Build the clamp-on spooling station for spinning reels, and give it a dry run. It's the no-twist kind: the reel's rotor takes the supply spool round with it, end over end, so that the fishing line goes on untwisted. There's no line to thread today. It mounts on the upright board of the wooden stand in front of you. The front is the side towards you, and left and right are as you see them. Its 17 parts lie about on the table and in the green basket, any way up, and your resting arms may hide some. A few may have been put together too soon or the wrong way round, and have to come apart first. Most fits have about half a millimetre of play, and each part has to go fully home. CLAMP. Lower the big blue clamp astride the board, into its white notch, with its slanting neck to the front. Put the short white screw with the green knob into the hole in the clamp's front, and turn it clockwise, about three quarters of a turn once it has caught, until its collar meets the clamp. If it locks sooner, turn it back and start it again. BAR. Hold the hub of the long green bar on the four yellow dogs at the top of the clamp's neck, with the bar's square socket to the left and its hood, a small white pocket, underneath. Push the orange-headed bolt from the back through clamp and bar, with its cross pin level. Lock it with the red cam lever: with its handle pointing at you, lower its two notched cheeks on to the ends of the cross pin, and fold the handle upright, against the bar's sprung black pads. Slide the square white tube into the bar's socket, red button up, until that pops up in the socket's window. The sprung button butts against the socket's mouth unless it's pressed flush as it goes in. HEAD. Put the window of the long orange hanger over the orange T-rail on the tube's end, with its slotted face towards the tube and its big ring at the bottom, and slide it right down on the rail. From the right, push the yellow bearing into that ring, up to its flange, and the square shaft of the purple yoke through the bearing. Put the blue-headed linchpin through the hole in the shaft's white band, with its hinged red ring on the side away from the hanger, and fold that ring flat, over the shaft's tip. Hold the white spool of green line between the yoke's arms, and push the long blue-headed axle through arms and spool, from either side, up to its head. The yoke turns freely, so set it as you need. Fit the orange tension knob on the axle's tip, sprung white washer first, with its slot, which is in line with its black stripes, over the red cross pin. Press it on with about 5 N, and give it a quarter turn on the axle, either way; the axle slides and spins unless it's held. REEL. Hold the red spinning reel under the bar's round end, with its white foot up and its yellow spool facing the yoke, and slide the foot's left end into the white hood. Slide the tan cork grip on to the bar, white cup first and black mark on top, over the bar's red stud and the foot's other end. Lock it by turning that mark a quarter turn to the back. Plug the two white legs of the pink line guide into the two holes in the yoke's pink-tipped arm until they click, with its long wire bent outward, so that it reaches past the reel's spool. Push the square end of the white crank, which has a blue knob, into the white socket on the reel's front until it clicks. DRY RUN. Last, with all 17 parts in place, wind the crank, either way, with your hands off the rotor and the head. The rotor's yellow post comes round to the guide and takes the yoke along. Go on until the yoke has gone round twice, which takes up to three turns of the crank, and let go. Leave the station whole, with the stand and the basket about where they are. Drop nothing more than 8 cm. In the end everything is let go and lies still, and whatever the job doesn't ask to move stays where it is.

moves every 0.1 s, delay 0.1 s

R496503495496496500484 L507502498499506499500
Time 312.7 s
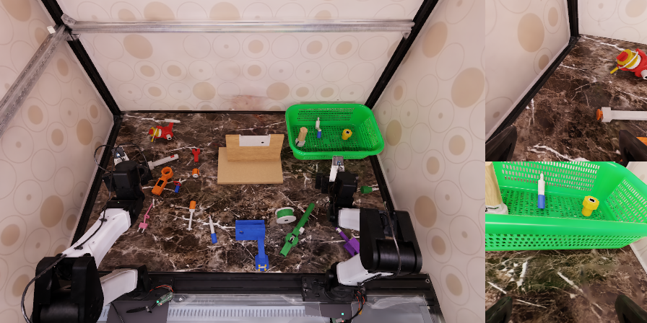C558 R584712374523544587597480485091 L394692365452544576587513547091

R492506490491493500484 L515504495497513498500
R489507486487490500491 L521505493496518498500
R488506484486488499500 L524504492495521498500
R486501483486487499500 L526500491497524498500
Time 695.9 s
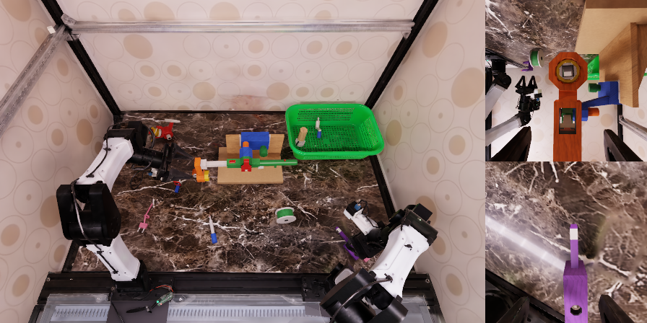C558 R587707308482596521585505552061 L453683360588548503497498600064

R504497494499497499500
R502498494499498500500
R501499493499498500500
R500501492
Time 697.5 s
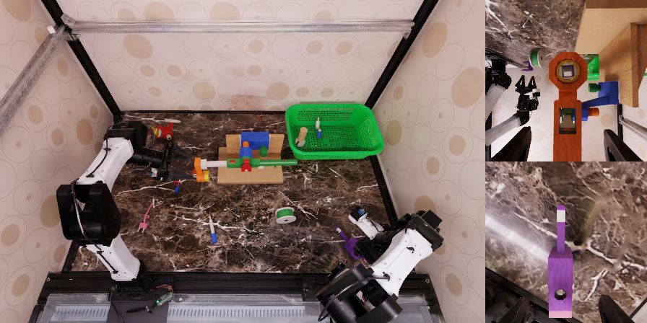C558 R592707305487597521583499555061 L453683360588548503497498600064

hold
hold
hold
hold
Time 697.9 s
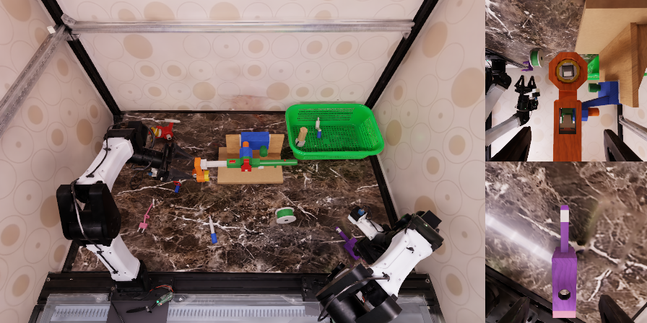C558 R591707305486597521584500555061 L453683360588548503497498600064

R499510505
R499518509502501501500
R500519509
R502516510503501499500
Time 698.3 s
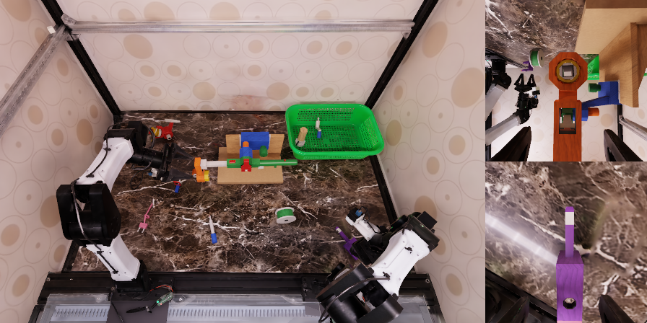C558 R589711305484597520584503554061 L453683360588548503497498600064

R503514510503500499500
R501513509
R503509508
R503507507
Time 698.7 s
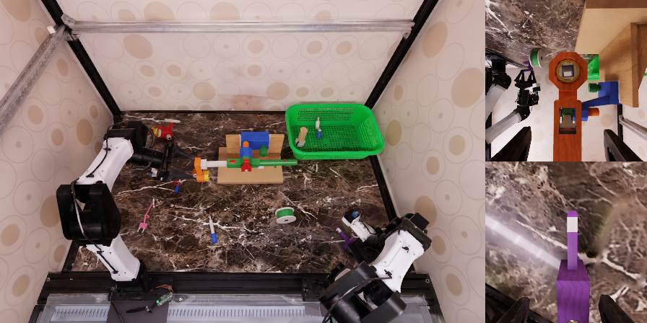C558 R588715306482596520584504554061 L453683360588548503497498600064

R502507506502499499500
R500509505
R501508505
R504507506501499498500
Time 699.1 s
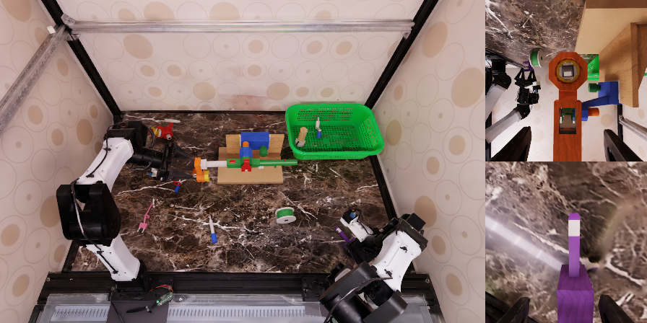C558 R587718306482596521584504554061 L453683360588548503497498600064

R508506507501499496500
R508504506501499496500
R507503505501499497500
R506502503
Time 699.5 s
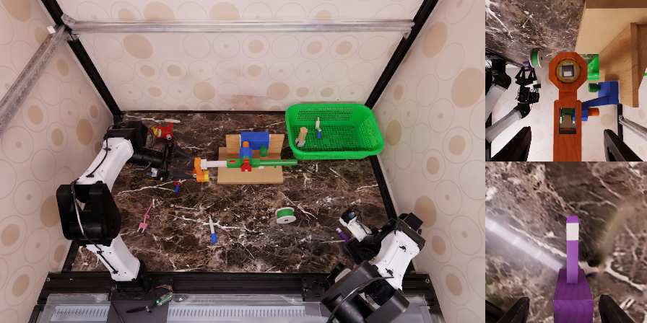C558 R588719307483596521584503554061 L453683360588548503497498600064

R505502503
R505501502
R505501502
R504501502
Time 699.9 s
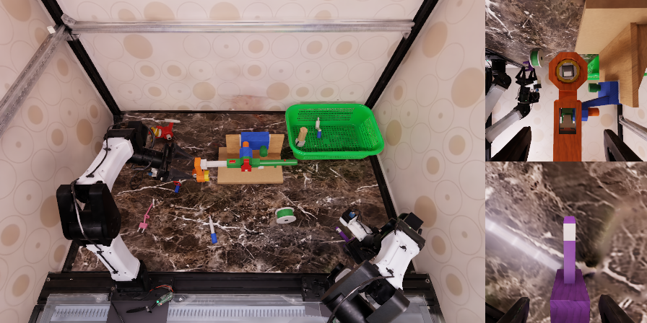C558 R588719307483596522584503554061 L453683360588548503497498600064

R504501501
R503500500
hold
hold
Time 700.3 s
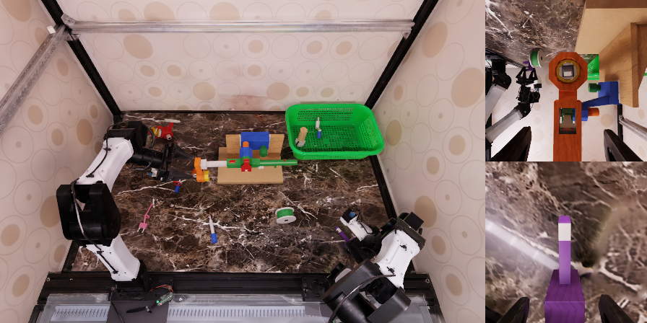C558 R589719308484596522584502554061 L453683360588548503497498600064

hold
hold
R500500500500500499460
R500500500500500500460
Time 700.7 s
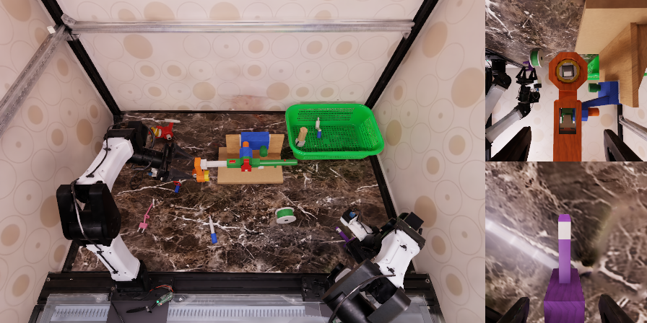C558 R589719308484596521584501554052 L453683360588548503497498600064

R500500500500500500460
R500500501500500500473
R500499501500500500473
R500499501500500500473
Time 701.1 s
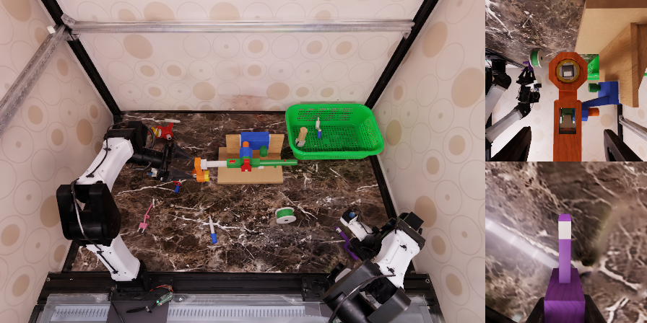C558 R589719308485597521584501555028 L453683360588548503497498600064

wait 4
R500492500
R501484500
R502481500
R502481500500501500490
R501484498498503501490
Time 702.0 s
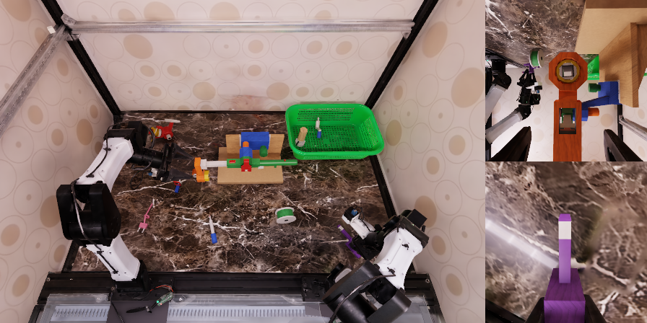C558 R590715309486597522584500555028 L453683360588548503497498600064

R500485496498504502490
R501482499497508498490
R501480502497510496490
R492475509502509490490
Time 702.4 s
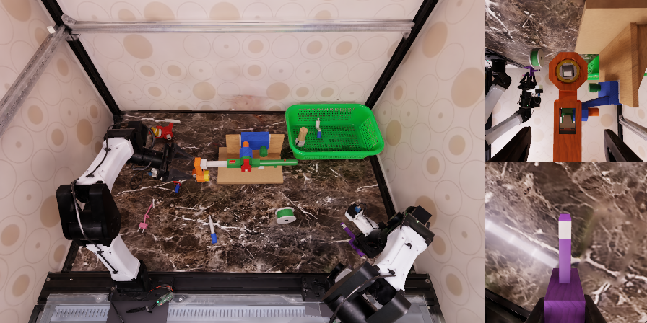C558 R591711309487597521585500553028 L453683360588548503497498600064

R485471515508507485490
R481476513510505485490
R485483510510506488490
R490491508508508491490
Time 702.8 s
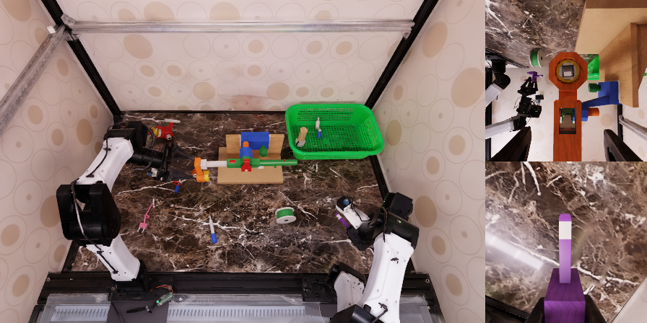C558 R584703315501595530582482555028 L453683360588548503497498600064

R491495508508507491490
R485493514511504489490
R480487519515502488490
R486486519515503490490
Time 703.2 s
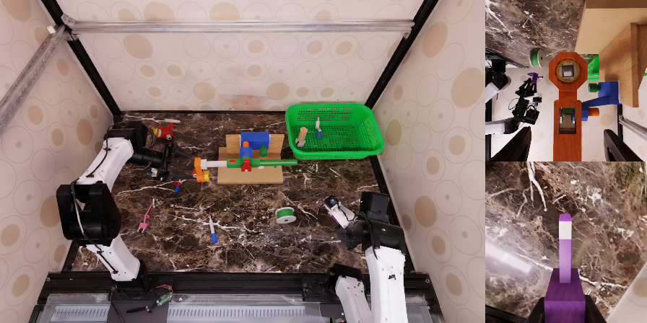C558 R576701317507593537576471558028 L453683360588548503497498600064

R488482522516505491490
R489480524516506491490
R483477526517502491490
R482475527518503492490
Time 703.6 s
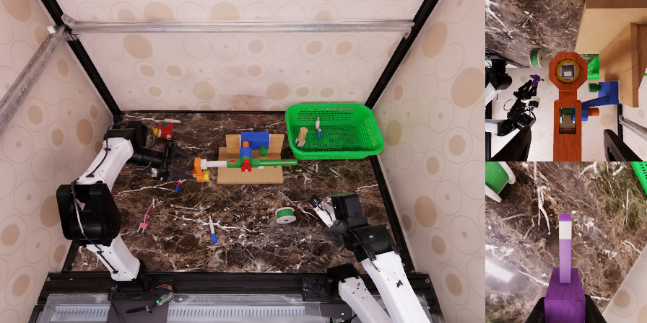C558 R568697321512587548567458561028 L453683360588548503497498600064

R483473527519503493490
R481473526518502494490
R480473525518501495490
R478473525518500496490
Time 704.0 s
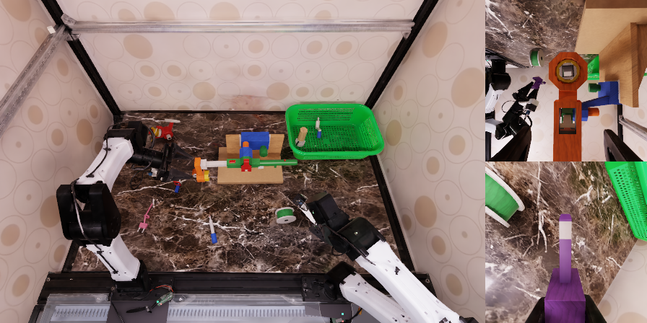C558 R559694325515581557558446561028 L453683360588548503497498600064

R476473525518499496490
R474473525518499496490
R473473526518499496490
R469472528519498497490
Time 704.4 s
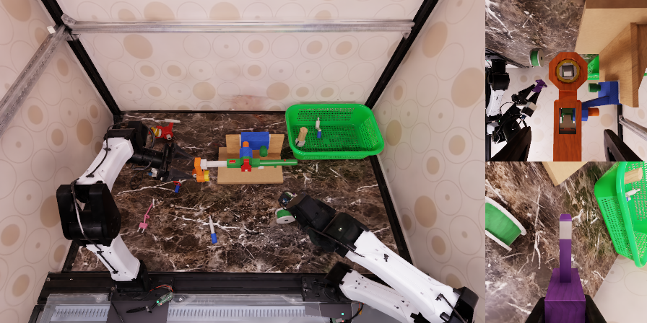C558 R550690330516574565547437561028 L453683360588548503497498600064

R467471530520496497490
R464468531521495497490
R461472530522494497490
R458476529523493496490
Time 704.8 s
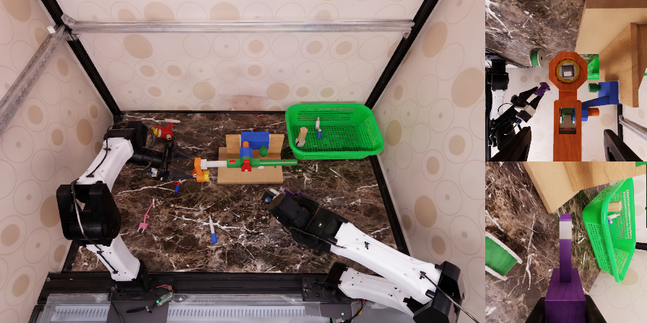C558 R539687335515566574537427557028 L453683360588548503497498600064

R464479525521494497490
R466484524521493498490
R467489522522492497490
R468493521522491497490
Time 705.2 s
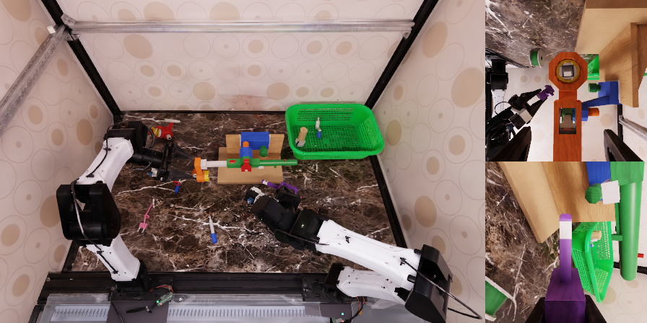C558 R527686341508553584526417550028 L453683360588548503497498600064

R469491521522491499490
R472486522521492502490
R473483522521493503490
R474483522520493504490
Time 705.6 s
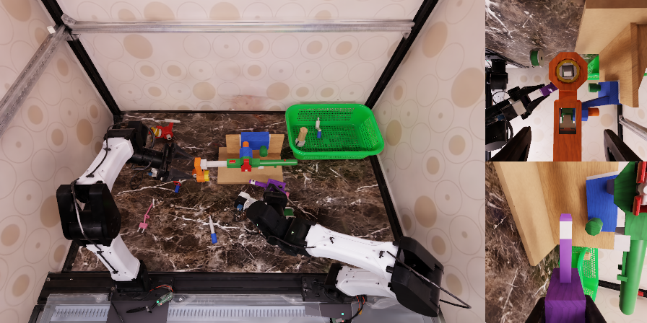C558 R518689345499541591515410541028 L453683360588548503497498600064

R476484521520493504490
R478484520519492504490
R477483518519491505490
R477483518519491505490
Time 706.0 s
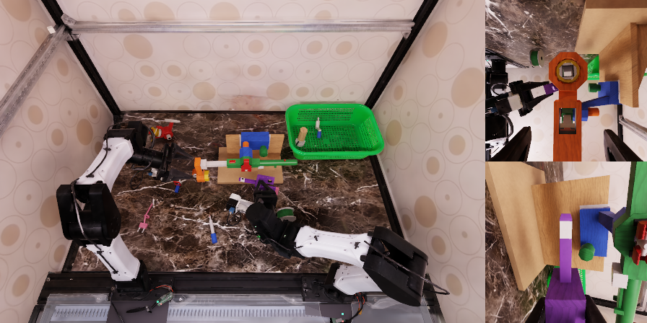C558 R510691349491530595508405530028 L453683360588548503497498600064

R476483517519490505490
R473480520520490505490
R471476522520490506490
R472479522519491506490
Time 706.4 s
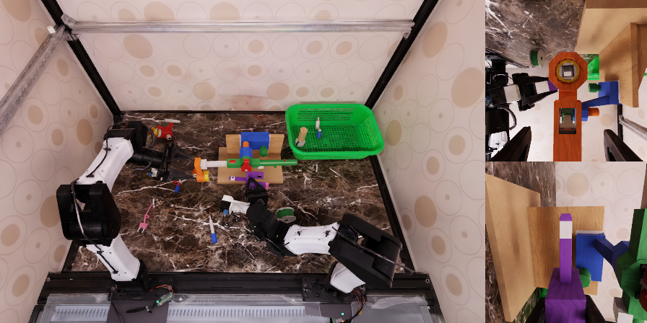C558 R502694354480519596501402520028 L453683360588548503497498600064

R473479521519492505490
R476482517516494505490
R482485513512496504490
R487486510510498505490
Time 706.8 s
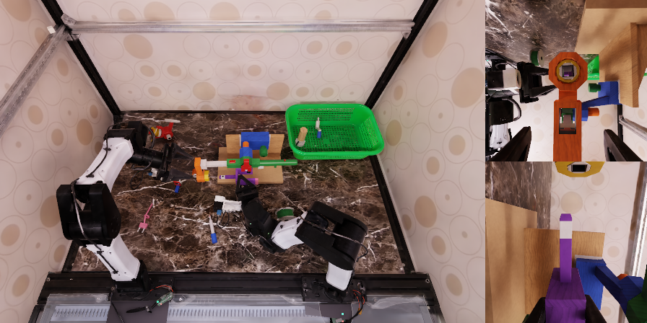C558 R494698358472511595496401511028 L453683360588548503497498600064

R493484508508500506490
R494486505506500506490
R494486503505501506490
R493486502505501506490
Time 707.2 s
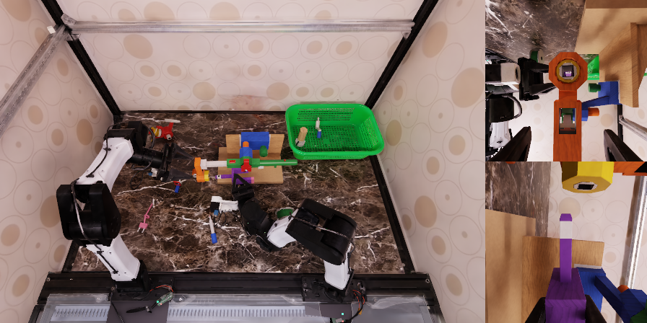C558 R491699360470509595495400508028 L453683360588548503497498600064

R492488502504501506490
R492490500504501505490
R493490501504501505490
R496490501504502505490
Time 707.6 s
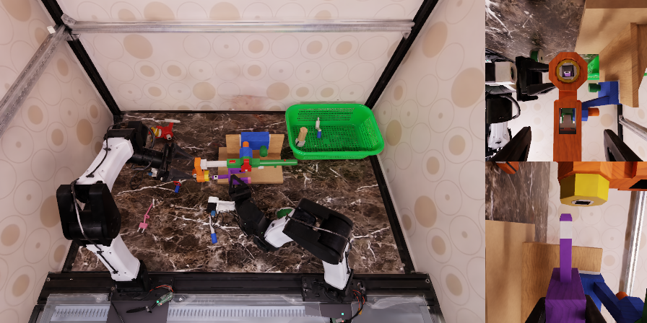C558 R488699359468509594495400507028 L453683360588548503497498600064

R499489502504502505490
R501488503504503506490
R502487504504503506490
R502487504504503506490
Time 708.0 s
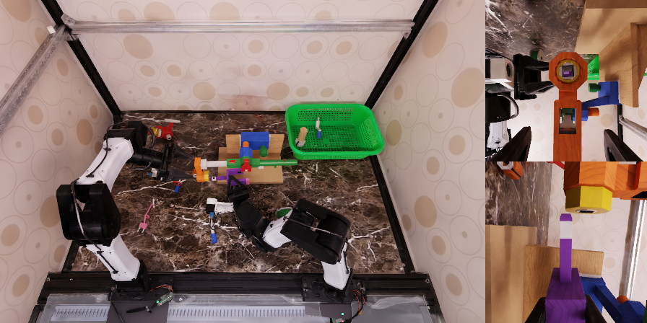C558 R486700358468509594494400507028 L453683360588548503497498600064

R502486504504503506490
R502486504504503506490
R501488503504502506490
R501491502503502504490
R501495501502501502490
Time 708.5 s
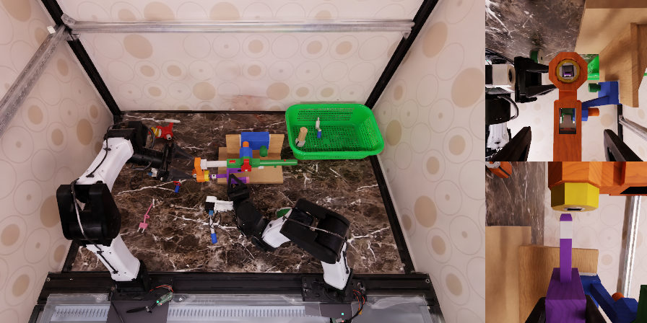C558 R487697359469505595498400505028 L453683360588548503497498600064

R501497501
hold
hold
hold
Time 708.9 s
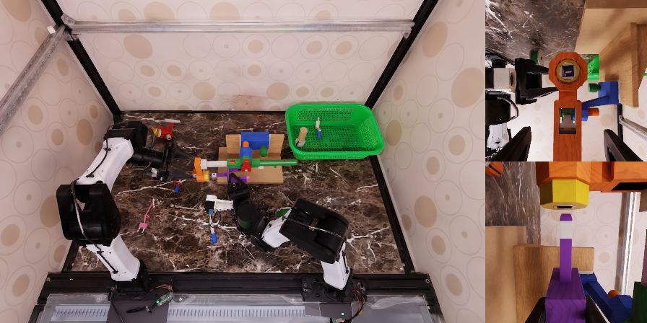C558 R487696359470503595500400503028 L453683360588548503497498600064

hold
R499501500
R498500500499500500490
R498501499
R498502499
R498503498
R498503498
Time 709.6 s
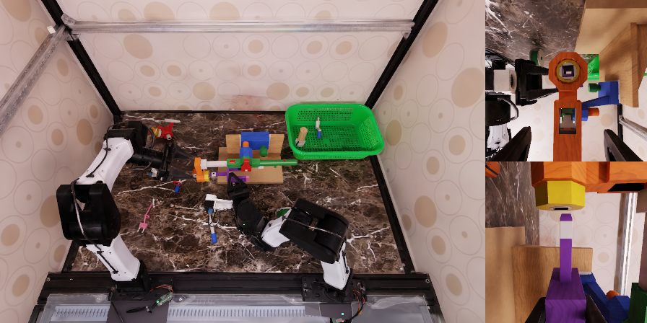C558 R486695360470503595500400503028 L453683360588548503497498600064

R498504498
R499504498
R499504499
R499504499
R499503499
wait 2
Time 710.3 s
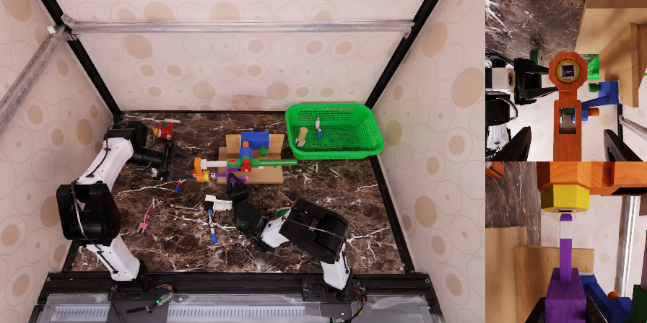C558 R486696359470504595499400504028 L453683360588548503497498600064

hold
hold
hold
R499501500500501499490
